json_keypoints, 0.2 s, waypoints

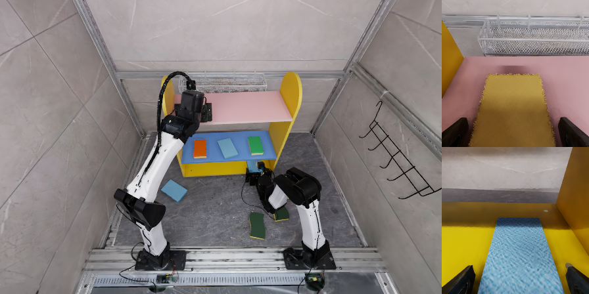R 432 -138 35, 97 8 -22, 9 -100 2, 91. L 476 164 426, 92 5 -40, 5 -100 0, 90. Camera -120 61 888, 64 0 -77, 0 -100 0
{"right": {"points": [315.8, -148.1, 62.1, 427.4, -82.7, 34.2, 437.3, -193.5, 36.0]}, "left": {"points": [365.6, 157.9, 474.2, 478.3, 108.4, 426.1, 472.8, 218.6, 426.6]}}

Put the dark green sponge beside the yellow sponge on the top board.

{"right": {"points": [302.2, -148.9, 67.1, 413.8, -83.3, 39.5, 423.7, -194.3, 41.1]}, "left": {"points": [353.9, 157.6, 483.1, 467.0, 107.4, 435.9, 461.5, 219.1, 436.4]}}
